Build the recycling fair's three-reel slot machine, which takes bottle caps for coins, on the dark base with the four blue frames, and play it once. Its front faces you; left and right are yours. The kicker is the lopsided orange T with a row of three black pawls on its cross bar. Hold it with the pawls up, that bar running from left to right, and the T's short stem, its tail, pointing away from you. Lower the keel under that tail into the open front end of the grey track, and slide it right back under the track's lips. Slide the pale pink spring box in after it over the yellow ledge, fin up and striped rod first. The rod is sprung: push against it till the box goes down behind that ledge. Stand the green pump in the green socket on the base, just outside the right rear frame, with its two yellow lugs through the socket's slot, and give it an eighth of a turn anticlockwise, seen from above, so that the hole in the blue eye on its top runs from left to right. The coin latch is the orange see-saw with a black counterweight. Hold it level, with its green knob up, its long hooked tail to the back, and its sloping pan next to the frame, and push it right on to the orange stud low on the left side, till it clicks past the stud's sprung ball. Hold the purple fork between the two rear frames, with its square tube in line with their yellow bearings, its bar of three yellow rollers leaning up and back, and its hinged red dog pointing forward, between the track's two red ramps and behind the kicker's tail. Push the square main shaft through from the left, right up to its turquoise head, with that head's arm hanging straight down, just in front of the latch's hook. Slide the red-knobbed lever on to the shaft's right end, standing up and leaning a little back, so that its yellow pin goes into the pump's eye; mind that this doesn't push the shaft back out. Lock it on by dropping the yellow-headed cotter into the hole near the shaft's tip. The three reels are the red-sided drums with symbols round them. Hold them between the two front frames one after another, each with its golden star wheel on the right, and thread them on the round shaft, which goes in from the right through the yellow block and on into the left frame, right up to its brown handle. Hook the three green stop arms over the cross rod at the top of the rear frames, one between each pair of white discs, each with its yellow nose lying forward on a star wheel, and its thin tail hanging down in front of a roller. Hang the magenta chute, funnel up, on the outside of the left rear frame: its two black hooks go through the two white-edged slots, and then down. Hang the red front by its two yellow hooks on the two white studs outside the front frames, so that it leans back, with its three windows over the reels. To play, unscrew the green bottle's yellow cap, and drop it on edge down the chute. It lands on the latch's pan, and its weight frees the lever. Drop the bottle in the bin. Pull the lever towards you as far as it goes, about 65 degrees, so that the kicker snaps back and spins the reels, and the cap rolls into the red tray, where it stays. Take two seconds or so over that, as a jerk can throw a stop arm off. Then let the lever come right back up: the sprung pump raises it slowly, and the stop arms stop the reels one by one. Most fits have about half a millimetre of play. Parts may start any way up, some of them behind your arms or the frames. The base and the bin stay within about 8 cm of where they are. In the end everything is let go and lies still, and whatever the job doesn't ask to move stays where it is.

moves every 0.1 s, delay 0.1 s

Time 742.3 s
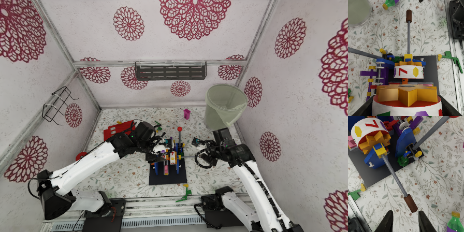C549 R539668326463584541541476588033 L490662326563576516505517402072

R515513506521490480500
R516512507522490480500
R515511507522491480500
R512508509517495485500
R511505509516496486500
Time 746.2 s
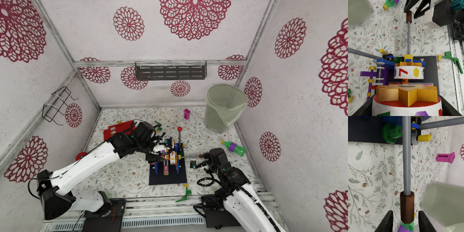C549 R546685332478570568498430571033 L490662326563576516505517402072

R496504506
R497501505
R497499503
R497499502
R497499501
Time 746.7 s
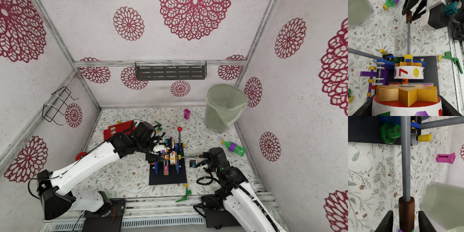C549 R545686333478569568498429571033 L490662326563576516505517402072

R498500501
R498500500
hold
hold
R500500500500500500467
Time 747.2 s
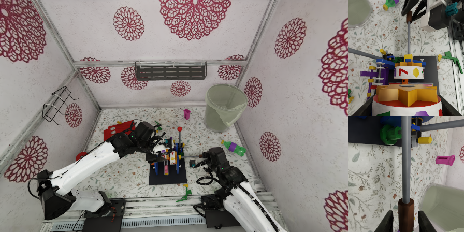C549 R545686333477569568496429571033 L490662326563576516505517402072

R500500500500501500467
R500500500500501500485
R500500500500501500485
R501500501500501500485
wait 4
L499504502
L499507504
L499509505500499501500
L499513504
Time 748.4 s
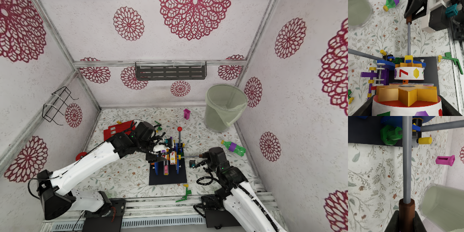C549 R545686333476570568496429571017 L491662327564575517505518402072

L497517504
L497520504
L496521504
L497517504
L496514504
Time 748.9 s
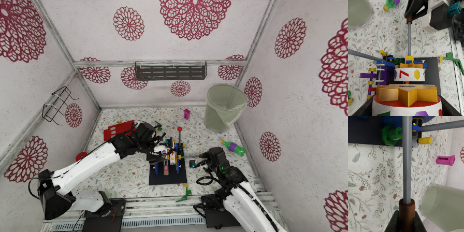C549 R545686333476570568496430571017 L491664327565575517505518402072

L496513504
L496513504
L496513503
L496514503498500503500
L496512502
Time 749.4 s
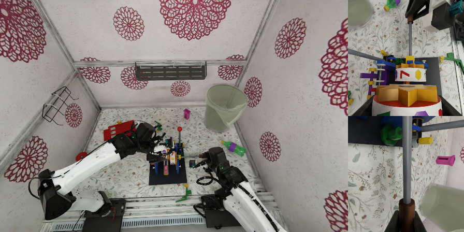C549 R545686333476570568496430571017 L491664328564575517505518402072

L497508501
L499503499
hold
hold
hold
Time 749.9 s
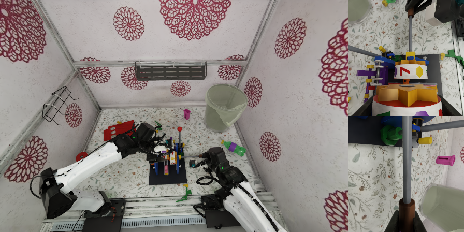C549 R545686333476570568496430571017 L490667328563576516505516402072

L500503499
L500507500
L500513501
L501515502
L502517503
L503516504
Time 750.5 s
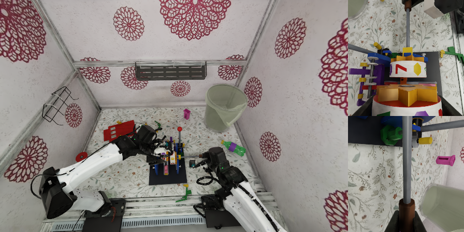C549 R545686333477570568496430571017 L490672327562577515504515401072

L503516505502499498500
L504516505502499498500
L504515505502499498500
L504513506
L504511506
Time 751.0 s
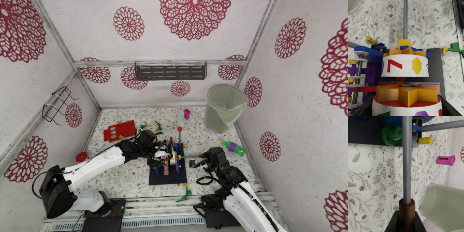C549 R545686333477570568496430571017 L490681327562577514504515401072

L504509506
L503508505
L503508505
L502506504
L503506504
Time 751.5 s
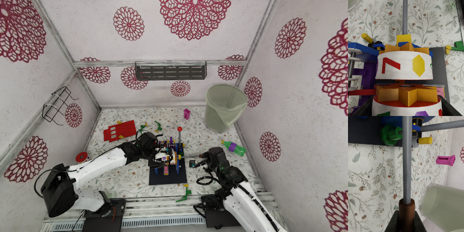C549 R545686333477570568496430571017 L490685328563576515504516401072

L503505502501500499500
L505503502
L506502502
L506500502
L505499501
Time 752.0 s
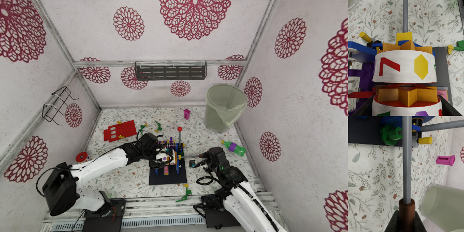C549 R545686333477570568496430571017 L491687328563576515504516401072

L504498501
L503497501
L503497501
L503498501
L502498501
L502498501
L501498502
L501498502
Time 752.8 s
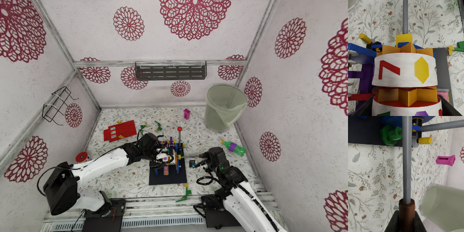C549 R545686333477570568496430571017 L492687328563576515504516401072

L501498502
L501498502
L500497502
L500497502
L500497502
L500498501
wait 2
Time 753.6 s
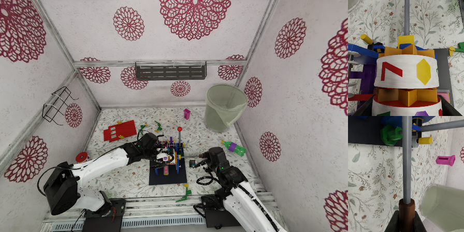C549 R545686333477570568496430571017 L492687329563576516505517402072

hold
R499499500500500500508 L501499500
R497499500 L502498500500500499500
R495499500 L503497500501501498500
R492499500500499501500 L503497499
R489499500 L503497499
R487500500499498503500 L503498499
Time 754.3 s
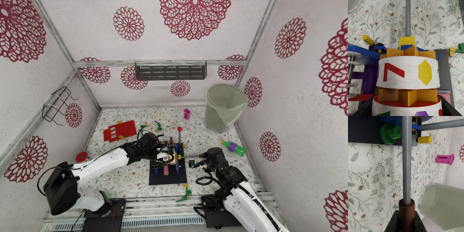C549 R544686333479569569496429570017 L492686329563576516505517402072

R485499500499498503500 L503498499
R485499500499497504500 L503498499
R484498500499497504500 L503498499
R484498500499496504500 L503498499
R484498500499496504500 L503498499
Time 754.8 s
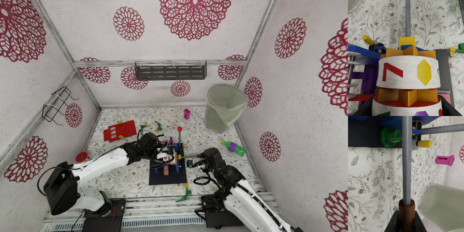C549 R542686333479569569496429570017 L492686329563576516505517402072

R485497499499496504500 L503498499
R484497499499496505500 L503498500
R482496499499495505500 L503498500
R480496499499494506500 L503498500
R478496499499494506500 L503498500
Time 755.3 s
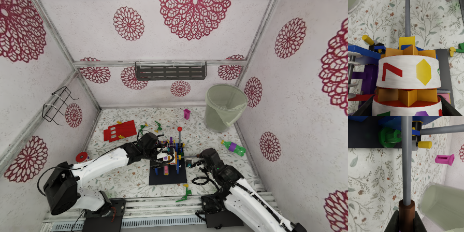C549 R541686333481569570497428570017 L492686329563576516505517402072

R476495499499493507500 L503498500
R475495499499492507500 L503498500
R500500500500500500500 L500500500500500500500
hold
hold
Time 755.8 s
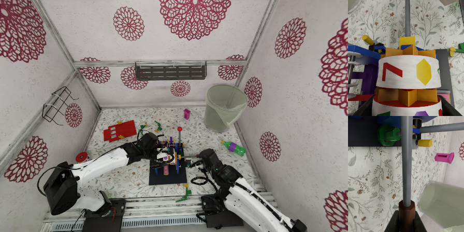C549 R541686334484569571497428569017 L492686329563576516505517402072

R497501499
R496500499 L502499500500501499500
R495500499499497502500 L503498500
R493499499499496503500 L503498500
R491498500499495505500 L503498500
R488498499499493506500 L503498500
R485497499499492507500 L503498500
R482497499499492507500 L503498500
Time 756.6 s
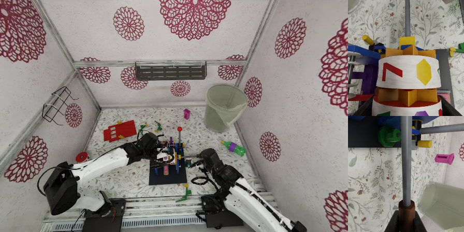C549 R541686334482569570497428570017 L492686329563576516505517402072

R479497499499492507500 L503498500
R478496499499492507500 L503498500
R476496499499492507500 L503498500
R473496499499492508500 L503498500
R500500500500500500500 L500500500500500500500
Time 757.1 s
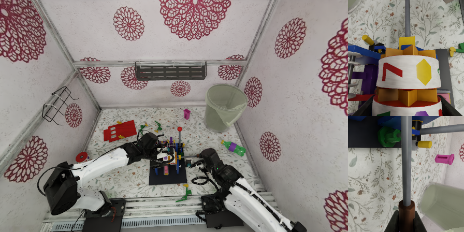C549 R541686334482569570497428570017 L492686329563576516505517402072

hold
hold
R497500499
R497500499
R496500499 L502499500500501499500
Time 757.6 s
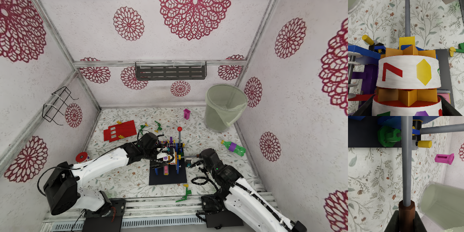C549 R541686334482569570496428569017 L492686329563576516505517402072

R494500499 L503498500
R491499499 L503498500
R490498499499498501500 L503498500
R488497499499498502500 L503498500
R485497498498497503500 L503498500
R482496498498497504500 L503498500
R480495498498496505500 L503498500
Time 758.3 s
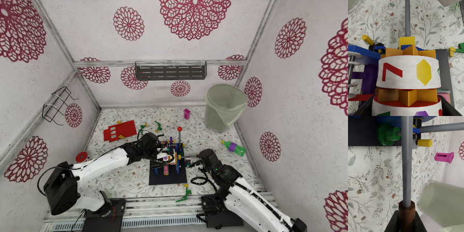C549 R541686334485569571496428569017 L492686329563576516505517402072

R477495498498495506500 L503498500
R474495498498494508500 L503498500
R473494498498493508500 L503498500
R500500500500500500500 L500500500500500500500
hold
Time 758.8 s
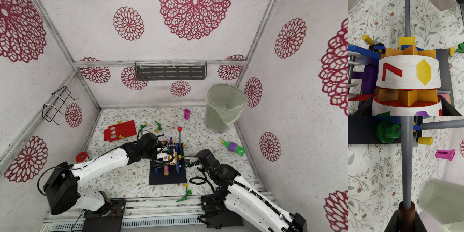C549 R541686334489569572496428569017 L492686329563576516505517402072

hold
R498501499
R498501499
R498501499
R496501499 L502499500500501499500
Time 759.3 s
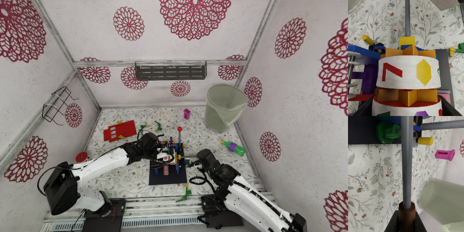C549 R541686334489569572496428569017 L492686329563576516505517402072

R495500500 L503498500500501498500
R493499500 L503498500
R491498500499499502500 L503498500
R489498500 L503498500
R487497500499498503500 L503498500
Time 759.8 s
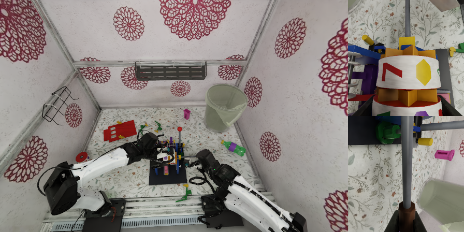C549 R541686334489569572496428569017 L492686329563576516505517402072

R484496500499498504500 L503498500
R482495499498497505500 L503498500
R479494499498496506500 L503498500
R476493499498495507500 L503498500
R475493499499495508500 L503498500
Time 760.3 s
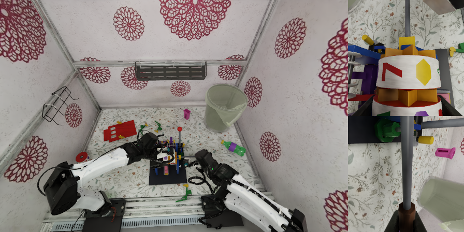C549 R541686334492569572496428569017 L492686329563576516505517402072

R473492499499494509500 L503498500
R500500500500500500500 L500500500500500500500
hold
hold
R498501499
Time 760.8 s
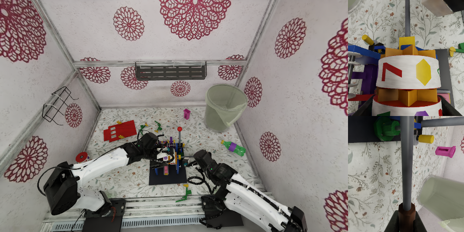C549 R541686334494569572496427569017 L492686329563576516505517402072

R498501499
R498501499
R497500500 L502499500500500499500
R496500500 L503498500501501498500
R493498500500499502500 L503498500
R490497500 L503498500
R490497500 L503498500
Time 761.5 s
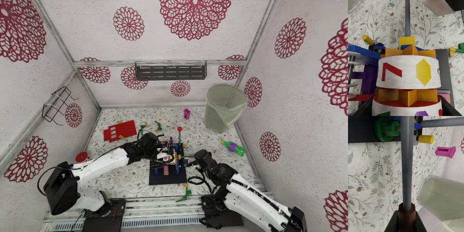C549 R541686334494569572496427569017 L492686329563576516505517402072

R488496500499499503500 L503498500
R485495500499498505500 L503498500
R485495500499497505500 L503498500
R482494499499497506500 L503498500
R479493499498496507500 L503498500
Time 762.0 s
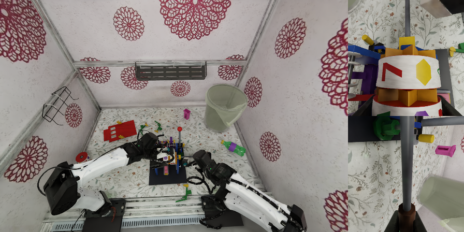C549 R541686334495569573496427569017 L492686329563576516505517402072

R476493500498496508500 L503498500
R474492500499495508500 L503498500
R473492500499495509500 L503498500
R500500500500500500500 L500500500500500500500
hold
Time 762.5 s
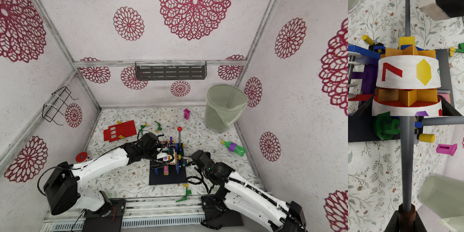C549 R540686333498569572497428569017 L492686329563576516505517402072

hold
R498501499
R499502499
R499501500
R498501500 L502499500500501499500
R496500500 L503497500501501498500
R494498500500499502500 L503497500
R491497500500499503500 L503497500
R488496500500499504500 L503498500
R486496500500498505500 L503498500
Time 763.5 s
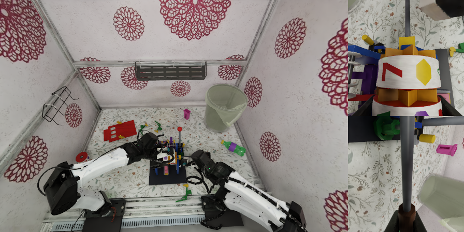C549 R540686334497569572497428569017 L492686329563576516505517402072

R483495500500498506500 L503497500
R480494500499497507500 L503498500
R477493500499496508500 L503498500
R474492501499495509500 L503498500
R472492501499495510500 L503498500
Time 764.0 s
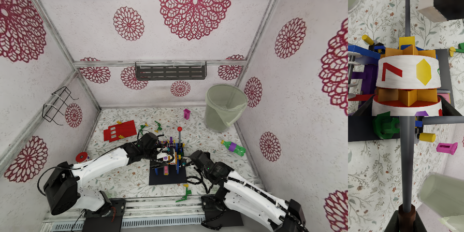C549 R540686333499569572497428569017 L492686329563576516505517402072

R469491501499494511500 L503498500
R500500500500500500500 L500500500500500500500
hold
hold
R499502500
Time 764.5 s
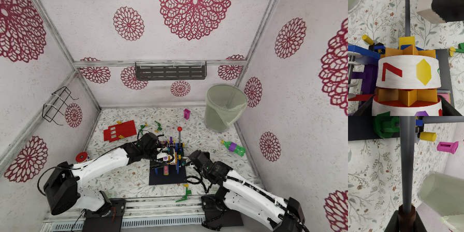C549 R540686334501569572497428569017 L492686329563576516505517402072

R499502500
R497501500 L502499500500501499500
R496500500 L503498500501501498500
R493498500500499502500 L503498500
R491498500500499503500 L503498500
R488497500500498504500 L503498500
R485496501500498505500 L503498500
R483495501499498506500 L503498500
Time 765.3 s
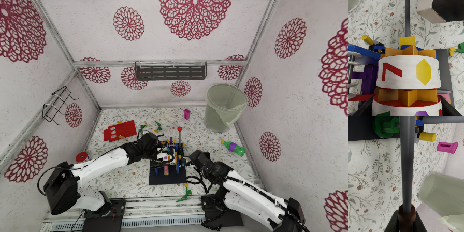C549 R540686334500569572497428569017 L492686329563576516505517402072

R480494501499497507500 L503498500
R477494501499496508500 L503498500
R475493501499496510500 L503498500
R472492501499495511500 L503498500
R469492501499494512500 L503498500
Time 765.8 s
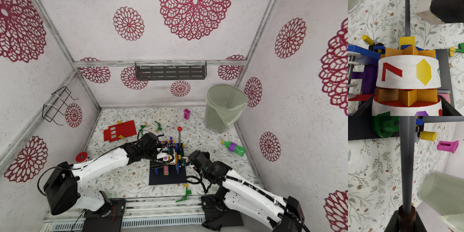C549 R540687334502569572497428569017 L492686329563576516505517402072

R468492501500494512500 L503498500
R500500500500500500500 L500500500500500500500
hold
hold
hold
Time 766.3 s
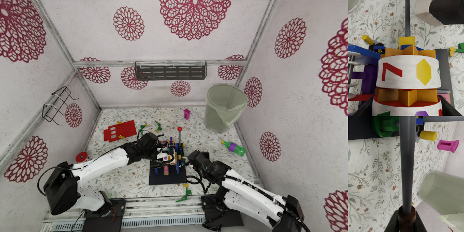C549 R540687334503569572497428569017 L492686329563576516505517402072

hold
R499500500499495505514
R500498499499490510512
R504497498499486512507
R507496496499484510500
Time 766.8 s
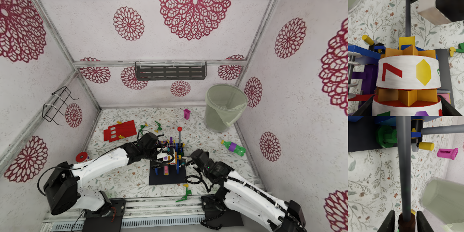C549 R538686334490570571500429570029 L492686329563576516505517402072

R504501495498486504500
R501504495497490499500
R501504496498495496500
R505504497499499495500
R509505497499502495500
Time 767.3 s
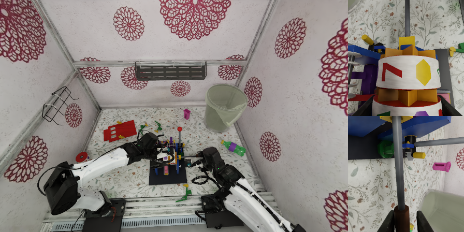C549 R538684334472567569498428570029 L492686329563576516505517402072

R511505498498503495500
R511505498498504495500
R509505497498503495500
R508505497498503496500
R506503498499503497500
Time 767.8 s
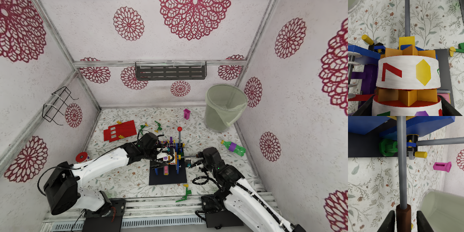C549 R539685334474568568496429570029 L492686329563576516505517402072

R504502499
hold
hold
hold
hold
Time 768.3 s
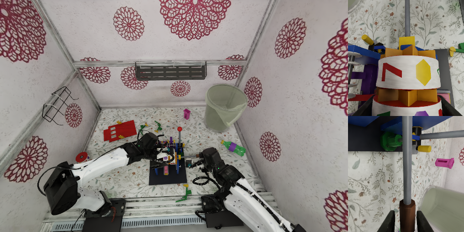C549 R540686333478569568496429570029 L492686329563576516505517402072

hold
R499499500500500501495
R499499500500500501495
R499499500500499501495
R499499500500499501495
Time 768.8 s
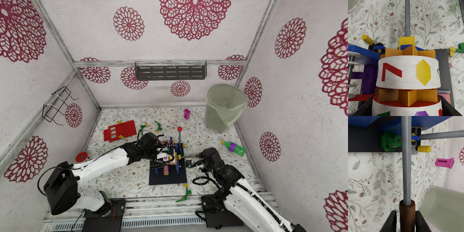C549 R540686333477569568496429571024 L492686329563576516505517402072

R499500500500499500495
R499500500500499500495
R499500500500499500495
R500500501500500500495
R499500500500499500495
